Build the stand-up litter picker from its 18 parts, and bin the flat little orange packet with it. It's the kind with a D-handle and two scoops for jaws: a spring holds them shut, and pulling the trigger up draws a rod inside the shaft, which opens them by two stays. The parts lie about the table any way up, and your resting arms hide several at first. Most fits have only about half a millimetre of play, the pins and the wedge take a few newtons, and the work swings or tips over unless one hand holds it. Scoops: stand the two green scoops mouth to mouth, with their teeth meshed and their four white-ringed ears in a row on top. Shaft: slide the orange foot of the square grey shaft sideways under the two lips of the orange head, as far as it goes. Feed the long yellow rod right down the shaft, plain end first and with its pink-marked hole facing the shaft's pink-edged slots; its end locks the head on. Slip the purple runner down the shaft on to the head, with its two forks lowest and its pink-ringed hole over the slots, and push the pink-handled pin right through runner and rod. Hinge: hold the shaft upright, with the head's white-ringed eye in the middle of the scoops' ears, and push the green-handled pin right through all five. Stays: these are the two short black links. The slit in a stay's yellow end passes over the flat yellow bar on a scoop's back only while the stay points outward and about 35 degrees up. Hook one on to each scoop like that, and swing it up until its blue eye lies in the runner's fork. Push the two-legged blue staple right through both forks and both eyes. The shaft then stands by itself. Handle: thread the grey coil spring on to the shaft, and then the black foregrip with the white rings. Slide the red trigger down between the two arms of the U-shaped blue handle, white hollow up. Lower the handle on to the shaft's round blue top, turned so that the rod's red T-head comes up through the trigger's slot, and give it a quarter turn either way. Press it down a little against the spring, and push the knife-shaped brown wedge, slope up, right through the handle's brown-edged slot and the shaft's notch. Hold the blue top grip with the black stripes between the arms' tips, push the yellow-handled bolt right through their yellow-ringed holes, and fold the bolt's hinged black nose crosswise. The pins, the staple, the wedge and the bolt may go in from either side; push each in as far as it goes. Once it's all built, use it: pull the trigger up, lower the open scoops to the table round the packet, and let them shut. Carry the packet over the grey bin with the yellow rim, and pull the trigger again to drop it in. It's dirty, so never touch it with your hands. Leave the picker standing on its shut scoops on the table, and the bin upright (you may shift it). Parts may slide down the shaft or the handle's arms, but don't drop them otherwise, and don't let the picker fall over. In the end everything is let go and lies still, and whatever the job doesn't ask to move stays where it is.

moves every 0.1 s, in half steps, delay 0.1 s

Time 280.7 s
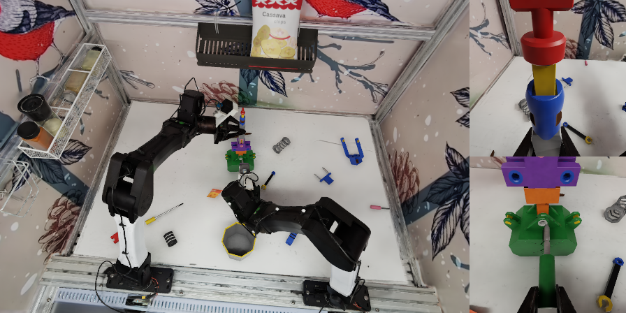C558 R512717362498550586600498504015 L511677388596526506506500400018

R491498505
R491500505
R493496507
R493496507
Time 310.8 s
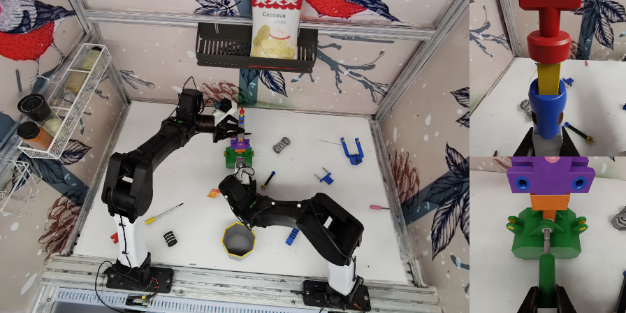C558 R509717366497550586600498504015 L510676388597525505505501400018

R505496470496500501490 L499504504
R505496468 L498504507
R504496466 L497504508
R505496465494498500490 L497502511507496502490
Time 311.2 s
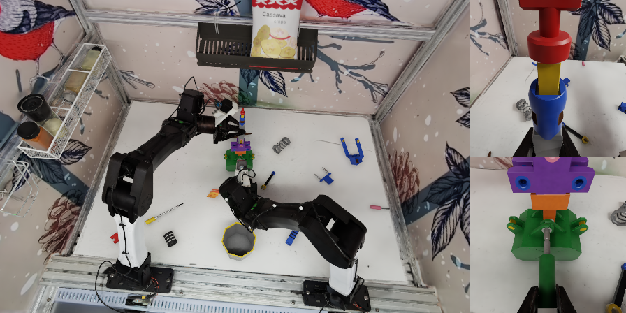C558 R509717364497551586600499504015 L511677387597526503504497400018

R505496473 L496500513508496500490
R506496477 L495498515511496500490
R506496483 L494498517513496499490
R506496483 L495498515511496500490
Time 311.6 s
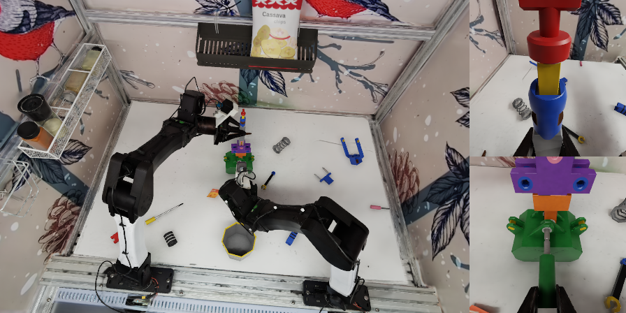C558 R509717362496552585600500505015 L511677387596526502504496400018

R506496483 L495498515511496500490
R506496483 L495498515511496500490
R505496485 L495498515511496500490
R503498489 L495496518511494500490
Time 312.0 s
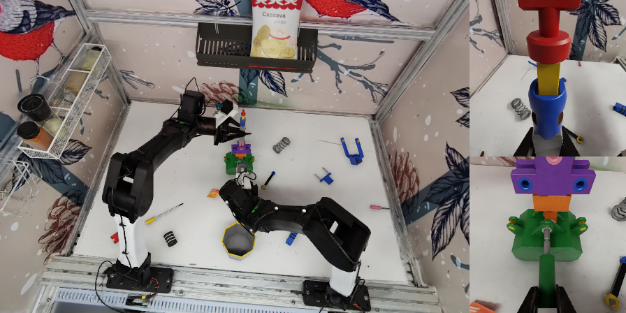C558 R509717361495553585600500505015 L511678386597526501503494400018

R503498494 L495496518513494502490
R503498497 L495494518513494502490
L495494518514494500490
L495494518511494500490
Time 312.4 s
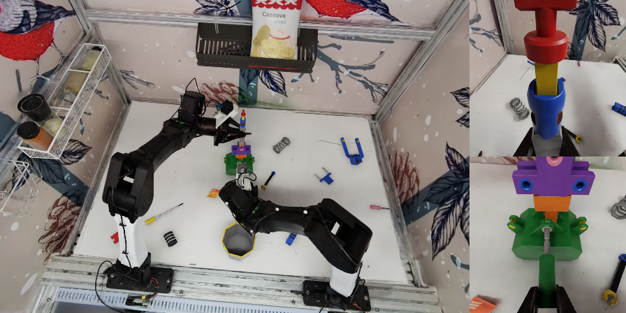C558 R509716360495553584600500506015 L511678386597526501503494400018

L497494517511494500490
L497494514510496502490
L498494513508496500490
L498494510508498500490
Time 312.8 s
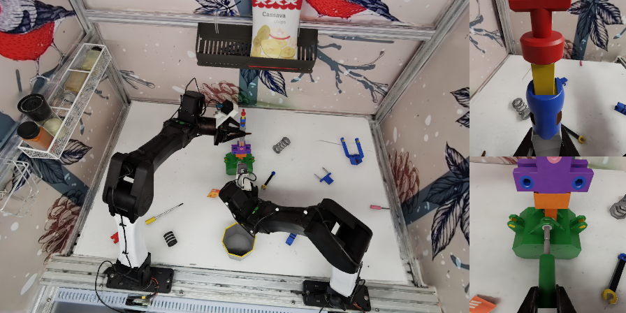C558 R509716360496553584600500505015 L511678387596526503504496400018

L500494508506498500490
L500496503
R500496503 L501496501
R500496503 L500494500
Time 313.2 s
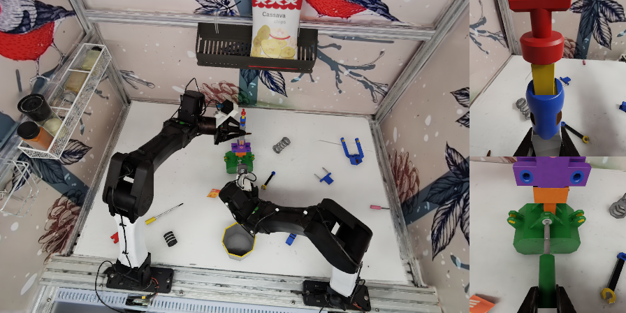C558 R510717360496554584600499505015 L511678388596526504505499400018

R500496503 L500496500
R500498503 L500496500
L501496499
L501496499
L500496500
L500496500
L500496500
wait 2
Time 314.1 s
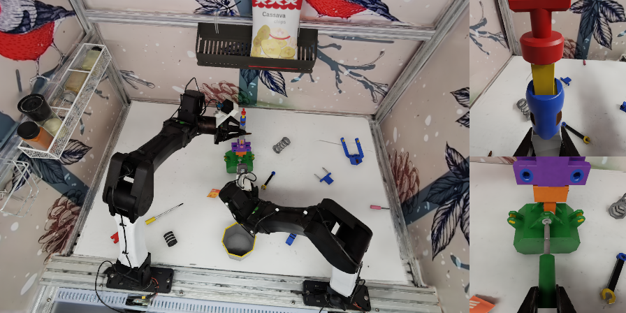C558 R509716360496553585600499505015 L511677388596526504505499400018

hold
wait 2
R503504506
R504506510497498500490
R503508514496496499490
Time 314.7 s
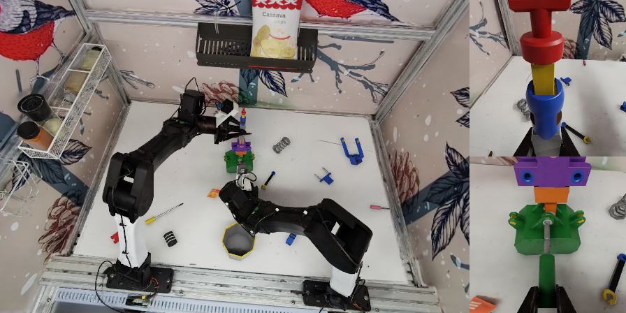C558 R509716360496553585600500505015 L511677388596526505505499400018

R501512513494492497490
R497512511494492500490
R493510507496492499490
R493510504496494499490
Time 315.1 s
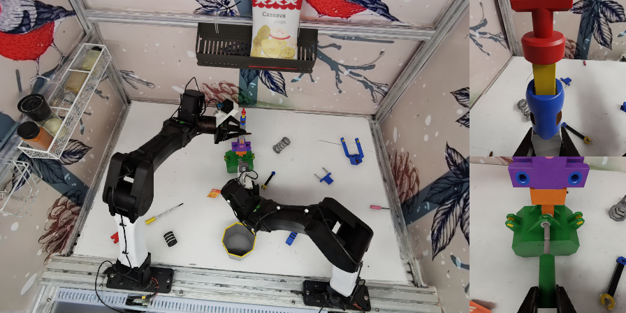C558 R510716362495553584600500506015 L511677388596526505505500400018

R493510501496494499490
R493510501496494499490
R493510501496494499490
R493510501
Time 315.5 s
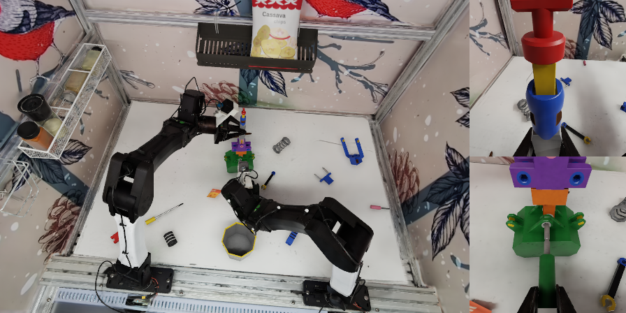C558 R510717362494554584600499507015 L511677388596526505505500400018

R496508501
R496508501
R494508500
R496508499
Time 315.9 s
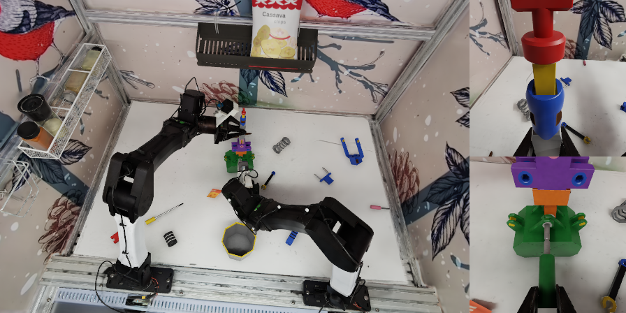C558 R510717362494554584600499508015 L511677388596526505505499400018

R496508499
R496508499
R499508499
R500506497
